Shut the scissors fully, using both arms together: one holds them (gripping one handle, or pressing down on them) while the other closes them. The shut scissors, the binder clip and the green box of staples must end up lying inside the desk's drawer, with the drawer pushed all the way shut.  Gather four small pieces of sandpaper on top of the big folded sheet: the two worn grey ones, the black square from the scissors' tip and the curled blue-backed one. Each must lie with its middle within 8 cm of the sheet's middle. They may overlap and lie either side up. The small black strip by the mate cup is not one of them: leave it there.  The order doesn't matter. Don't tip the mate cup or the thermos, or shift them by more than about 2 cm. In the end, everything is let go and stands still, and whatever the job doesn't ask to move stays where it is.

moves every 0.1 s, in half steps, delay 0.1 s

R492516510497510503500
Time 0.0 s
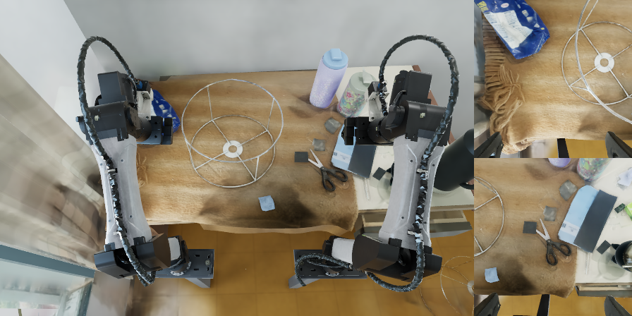C561 R577654351500588547600501498093 L441652354503587548600499496093

R485532520496522507500
R476554534492536510476
R472564543490546511476
R485546537495540509487
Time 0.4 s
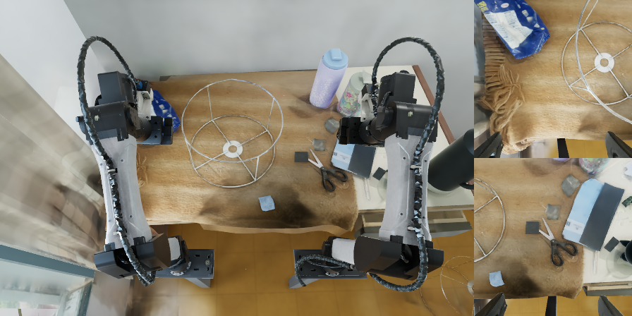C561 R573659353501590544599504490076 L441652354503587548600499496093

R488546540496542507500
R486550540497546508500
R481550538497540508500
R481556538493546508500
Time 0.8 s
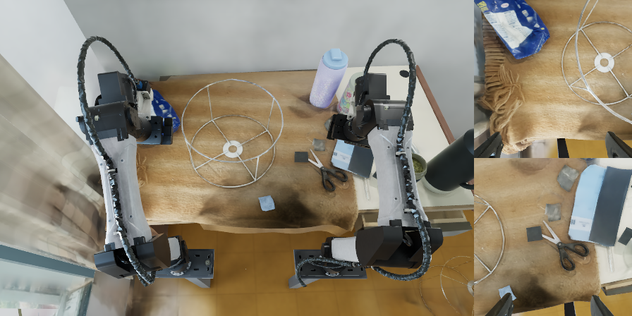C561 R569668359504592539596507473069 L441652354503587548600499496093

R483552537493552508500
R478560539492556510500
R478568539490558511500
R476572538490560511500
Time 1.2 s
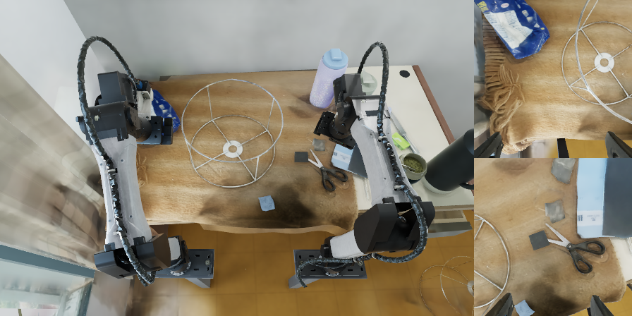C561 R565678365507594532587509452069 L441652354503587548600499496093

R476572540490562511500
R475570536490562511500
R476566534490562511500
R479558531490560511500
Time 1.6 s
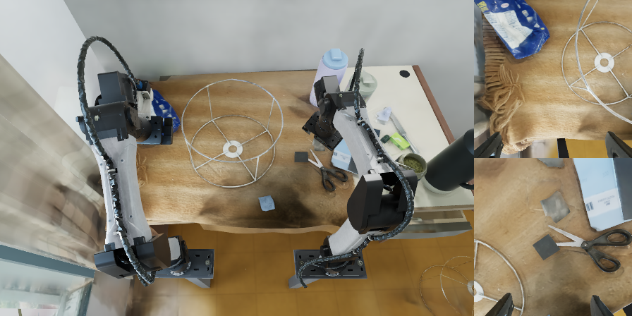C561 R560691371509597522570510430069 L441652354503587548600499496093

R480548533490560509500
R481540531492560510500
R478540528492558512500
R479536518489558513500
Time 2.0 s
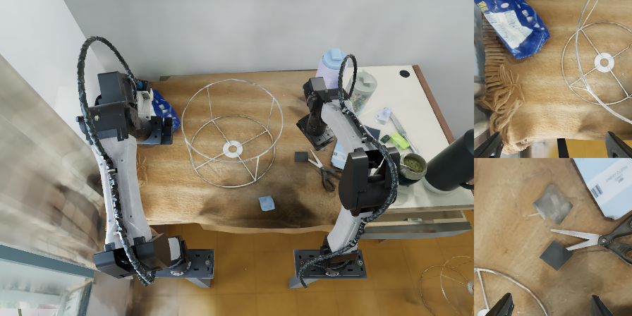C561 R558700376509599514547508412069 L441652354503587548600499496093

R481534512487556514500
R483528507485556514500
R486524497483556513500
R491524490480558514500
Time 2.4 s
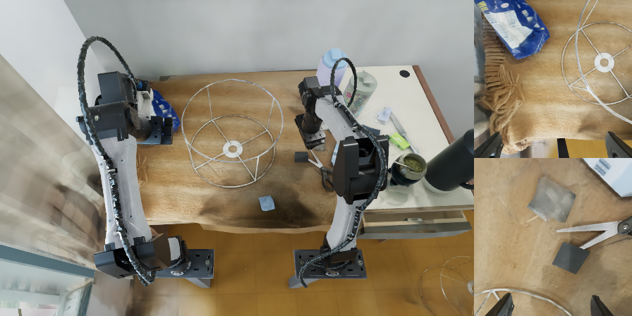C561 R555706381506599509522507403069 L441652354503587548600499496093

R494524487478558514500
R496530486482542511500
R500530483485528506500
R501528484489516502500
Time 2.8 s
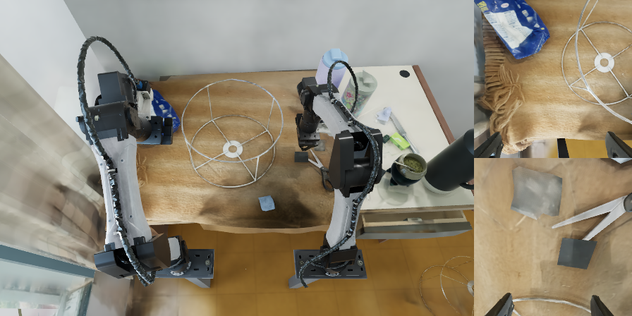C561 R553710382501600503500503400069 L441652354503587548600499496093

R501530484489508501500
R501532484489506501500
R503532484489504501500
R503532484489504501500
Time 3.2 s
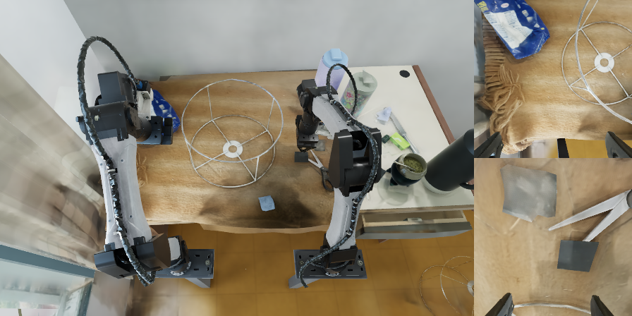C561 R553713381500600503496503400069 L441652354503587548600499496093

R503532484490504499500
R503526484490504499500
R503520484490502499500
R503516484492502499500
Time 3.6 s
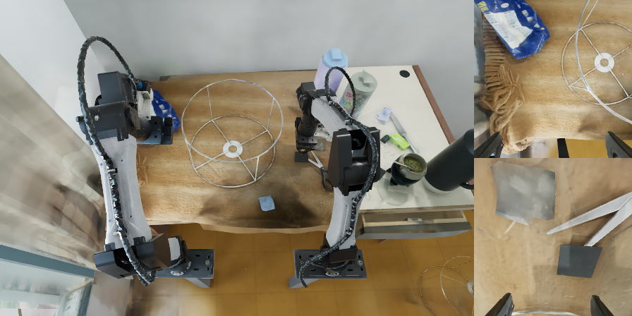C561 R553716382499600502495502400069 L441652354503587548600499496093

R504514482490502499500
R505512480490502499500
R504510482490502499500
R504510482490502499500
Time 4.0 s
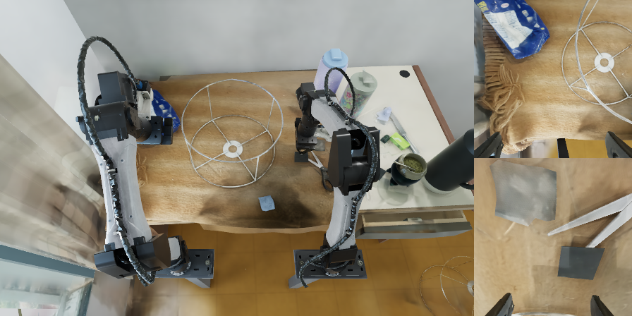C561 R553716382499600503495503400069 L441652354503587548600499496093

R504508482490502499500
R503504486494502500500
R503500491
R502500494
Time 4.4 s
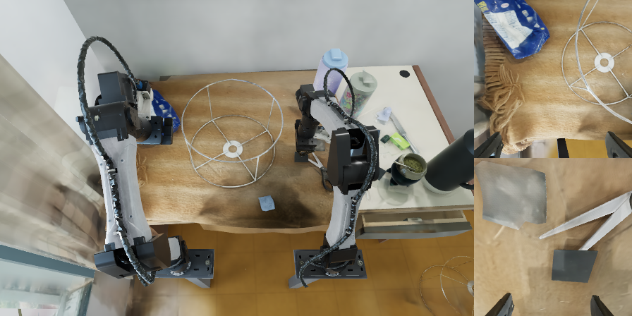C561 R553718380500600499494499400069 L441652354503587548600499496093

R501498498
hold
R499496502
R499496502
R499496502
R499496502
R499496502
R499496502
R501496503
R501496503
R501496503
R499496502
R499496502
R499496502
hold
R508504482501504498500
R516510465501510498500
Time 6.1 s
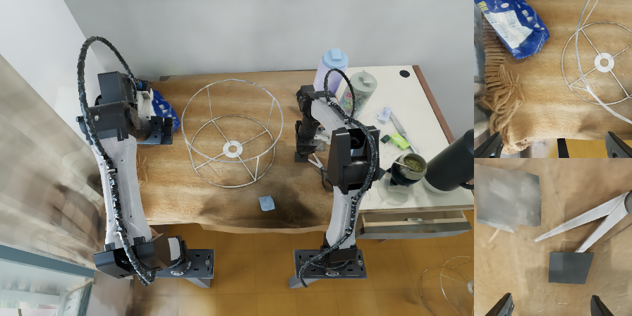C561 R553718379500600498494498400069 L441652354503587548600499496093

R515508469503510499500
R511514493506508500500
R504522512509504499500
R502532513506502500500
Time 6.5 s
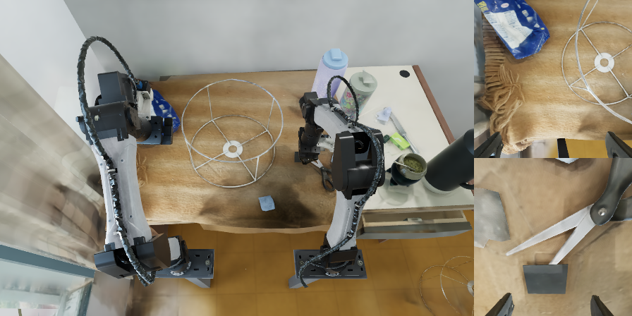C561 R555720373500600496490496401069 L441652354503587548600499496093

R500526513
R500526513
R501528511
R501532504
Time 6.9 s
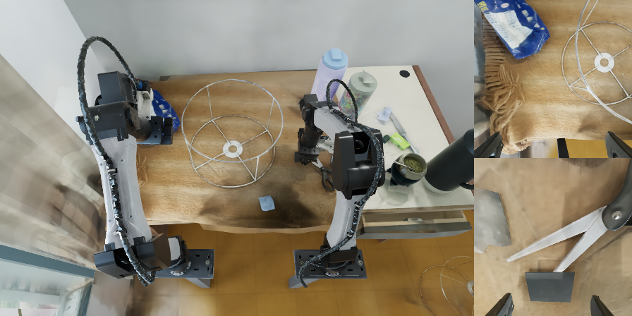C561 R555722374500600499490499401069 L441652354503587548600499496093

R501534504
R501536504
R501536504
R501534503496502499495
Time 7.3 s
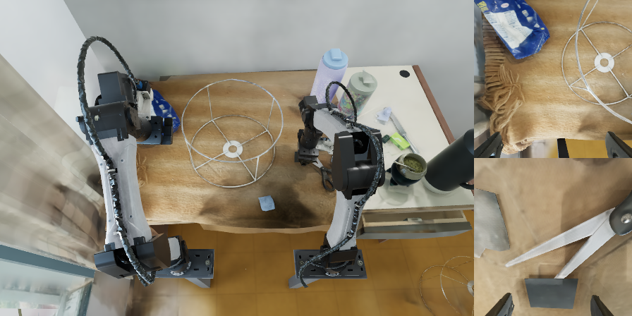C561 R555724374499600500490500401069 L441652354503587548600499496093

R502532501496502499495
R502528501496502499494
R503526499496502499494
R501524498496502499494
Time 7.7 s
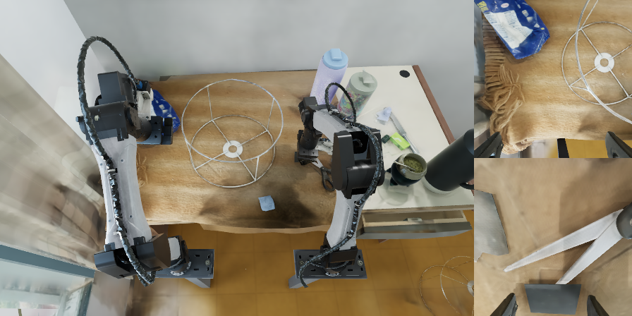C561 R555725375499600501490500401062 L441652354503587548600499496093

R501524498496502499494
R501520498496500499494
R502518501496500499494
R502518501496500499494
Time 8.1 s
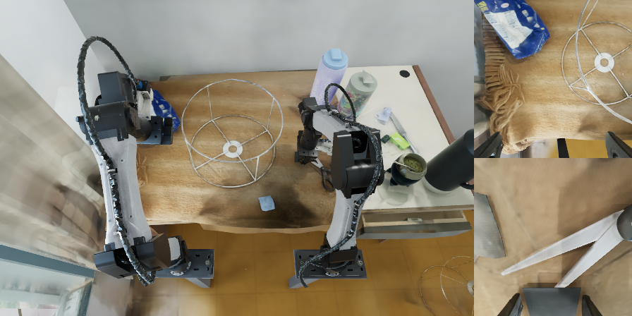C561 R555726374499600500489500401053 L441652354503587548600499496093

R502518501496500499494
R502518501496500499494
R500518500496500499494
R502518501496500499494
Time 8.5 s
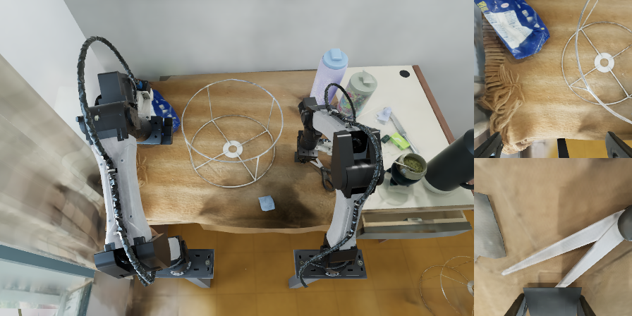C561 R555726375499600500489500401046 L441652354503587548600499496093

R501518498496500499494
R501518498496500499494
R501518498496500499495
R498482506496500499495
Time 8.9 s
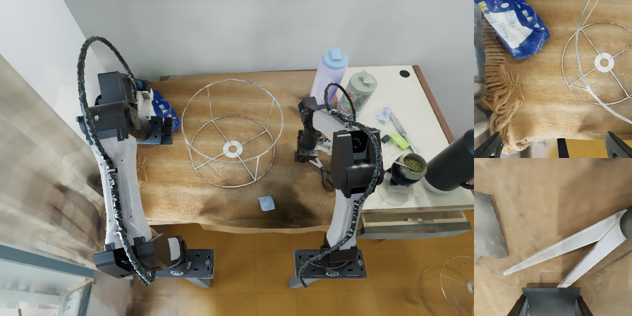C561 R555726375499600500489500401042 L441652354503587548600499496093

R494448513496500499507
R500420513498496499500
R509398505500494500500
R533396497499478497500
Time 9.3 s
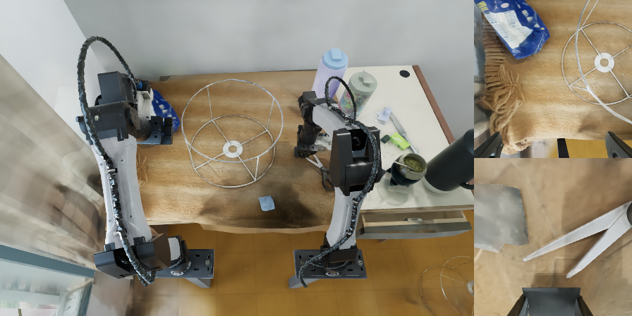C561 R555723378500600500488499401042 L441652354503587548600499496093

R555394494501462498500
R574404500501454498500
R582416501503450499500
R572432499501452498500
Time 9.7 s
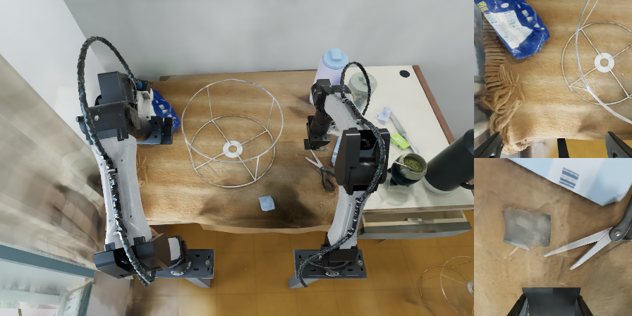C561 R562713380500600499498499400042 L441652354503587548600499496093

R572452499498452499500
R573466502496450499500
R576478505496452499500
R577494503496450499500
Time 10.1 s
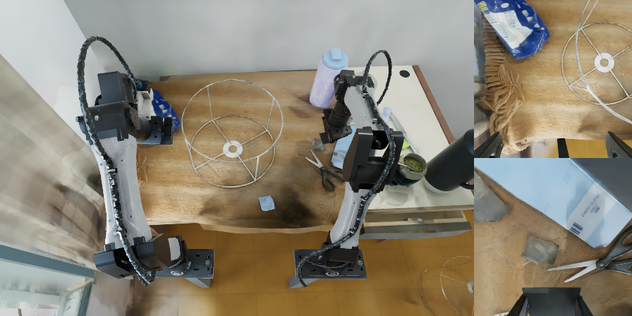C561 R577706383500600500518500402042 L441652354503587548600499496093

R576504507498448499500
R565506508498452499500
R556516511500452500500
R543520511503456499500
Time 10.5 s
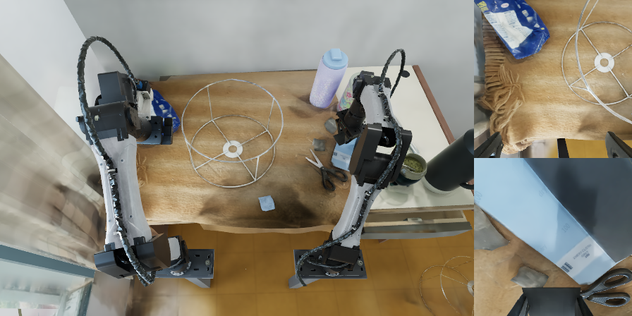C561 R590710384499600497536498407042 L441652354503587548600499496093

R536520512504458499500
R528514516507466498500
R518516515507476498500
R509516511505484498500
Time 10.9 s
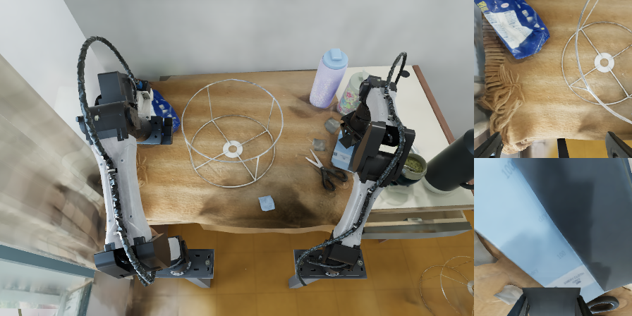C561 R596715384499600496550498414042 L441652354503587548600499496093

R503516510505488498500
R504514508504492499500
R504512508504494499500
R504510508505494498500
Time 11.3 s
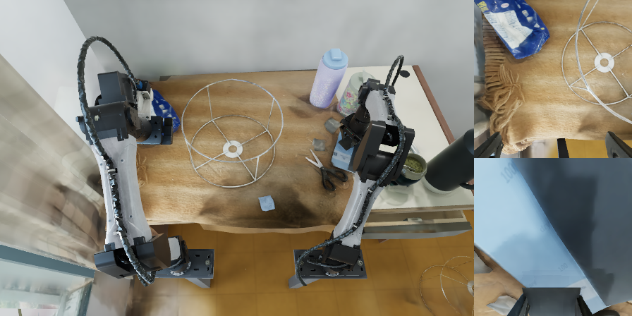C561 R596718385499600497553498416042 L441652354503587548600499496093

R504510506503494499500
R504510506503496499500
R504502508503496499519
R504496506505496498519
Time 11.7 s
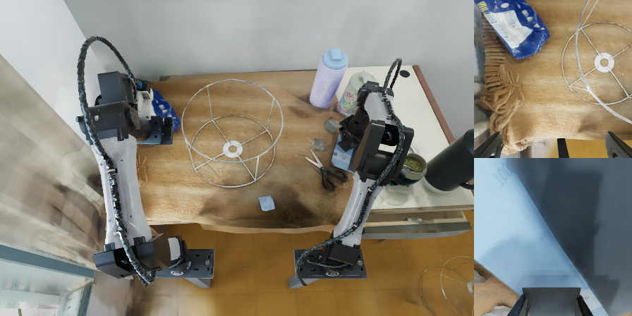C561 R597721385499600497554498416046 L441652354503587548600499496093

R502492505504496499511
R503492503
R502488505503496499500
R501488504503496499500
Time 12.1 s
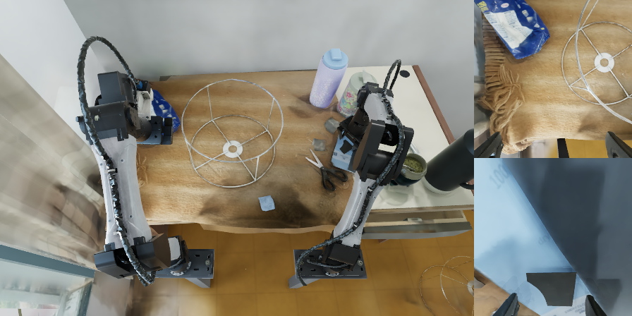C561 R597722385499600497554498416060 L441652354503587548600499496093

R501488504
R501488504
R501488504
R501488504
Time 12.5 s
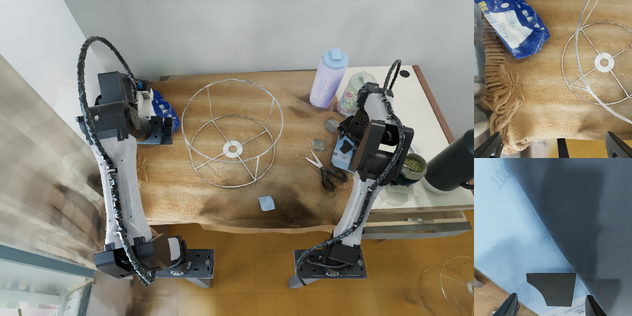C561 R597722385499600497555498416060 L441652354503587548600499496093

R501488504
R499490502
R498494499
R499494497
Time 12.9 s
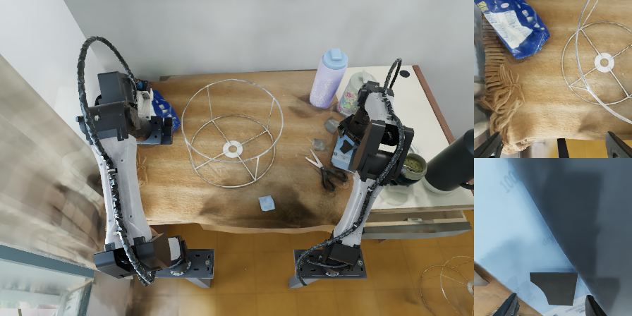C561 R597722386499600498555499417060 L441652354503587548600499496093

R499496497
R500496500
R500496500
R500496500
R500496500
R500496500
R502496501
R502496501
R500496500
R500496500
hold
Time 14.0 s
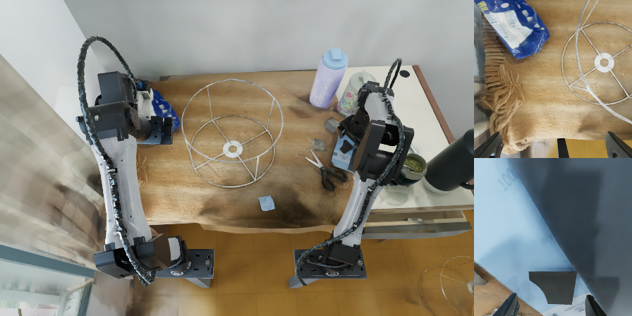C561 R597721385499600498555499417060 L441652354503587548600499496093

hold
hold
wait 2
R494480500501494498500
R489456501503490499500
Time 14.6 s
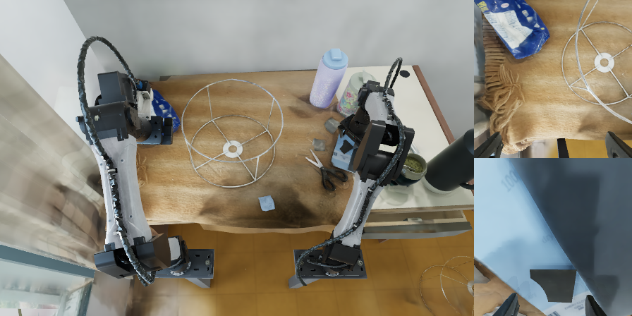C561 R597721385499600498555499417060 L441652354503587548600499496093

R471434505504476499509
R452422511507462498509
R425436514504452499500
R411456512500450500500
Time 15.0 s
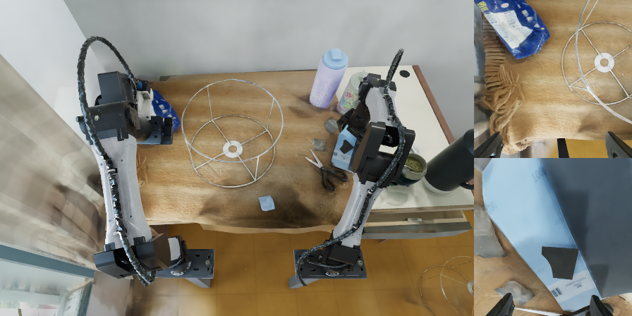C561 R594711386501600501563501422069 L441652354503587548600499496093

R430480508496460501500
R444496504496460501500
R454504503496458501500
R458514505496452501500
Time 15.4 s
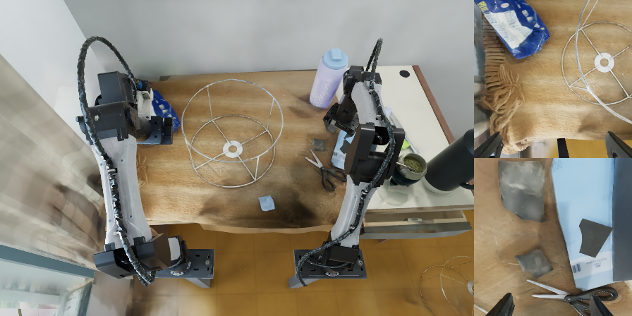C561 R583707388501600501577500436069 L441652354503587548600499496093

R458520505496448501500
R462526506496446501500
R467534503496446501500
R472546503496446501500
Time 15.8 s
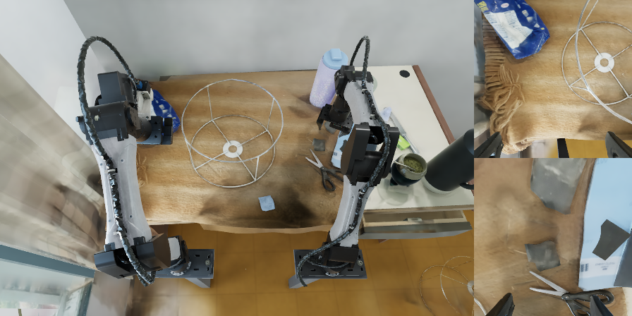C561 R577707388501600501591500458069 L441652354503587548600499496093

R472554503496448501500
R479546505497462501500
R484546509499474502500
R489546509499486502500
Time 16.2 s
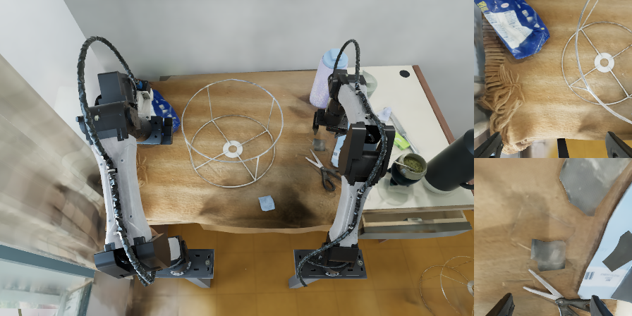C561 R574711388501600499597499477069 L441652354503587548600499496093

R489550507497490501500
R489548507497494501500
R489548507
R490552505
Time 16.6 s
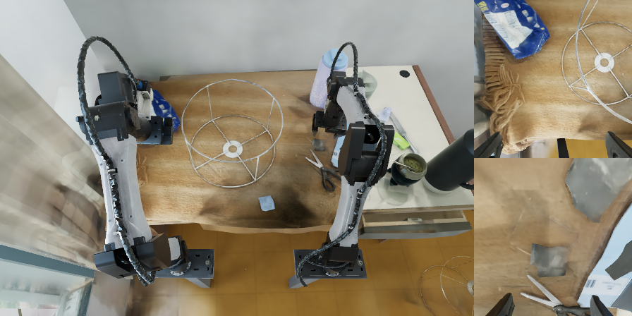C561 R574713388501600500598499480069 L441652354503587548600499496093

R490554505496496501500
R490550505497496501500
R488546504495496502500
R489542502495496502500
